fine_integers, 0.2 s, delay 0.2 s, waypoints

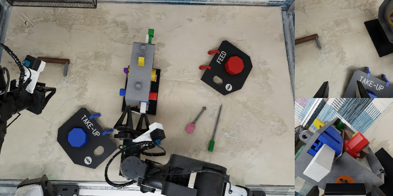R 254 24 142, 100 -7 1, -4 -67 -74, 69. L 301 286 212, 56 -35 -75, -41 -90 12, 33. Camera 33 -11 1002, 30 0 -95, 3 -100 1
25374,2447,14232,-17117,8302,-17867,6875,30104,28634,21212,26707,-5090,9512,3289

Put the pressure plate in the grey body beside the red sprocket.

25356,2505,14215,-17089,8333,-17809,12,30136,28589,21233,26732,-5208,9510,3282
